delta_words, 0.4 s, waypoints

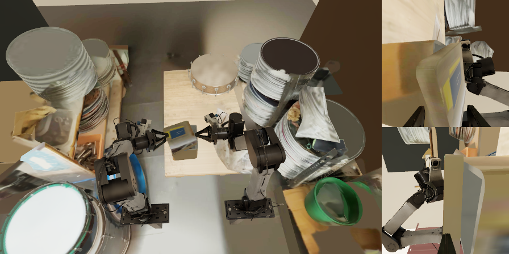R 27 829 462, -100 5 -3, 5 100 -3, 0. L -124 832 447, 88 27 38, 29 -96 2, 48. Camera 964, 0 85 52, 100 1 0

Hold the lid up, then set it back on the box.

R left 6 down 11 near 2 ccw 1 L right 8 down 6 away 2 cw 2 open 1
